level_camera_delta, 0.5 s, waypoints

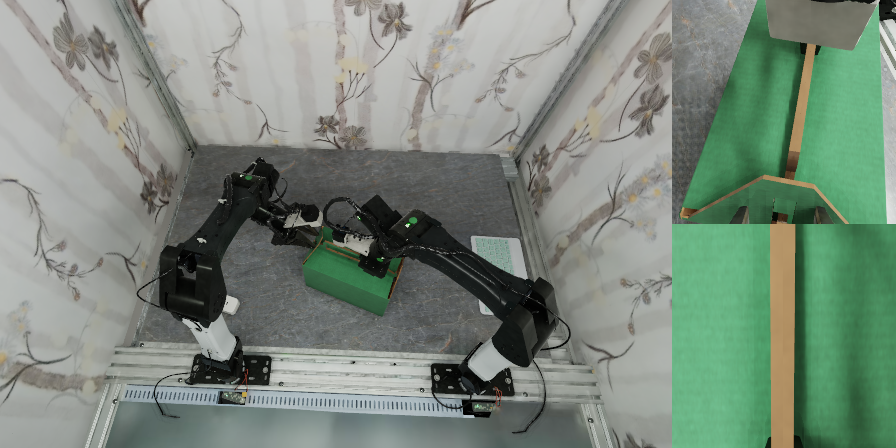R 74 809 359, -30 95 13, 39 0 92, 6. L -60 789 415, 76 62 -19, -24 0 -97, 32. Camera 974, 0 86 50, 100 0 0

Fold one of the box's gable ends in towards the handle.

R500500500500500500494 L504504499499500500501
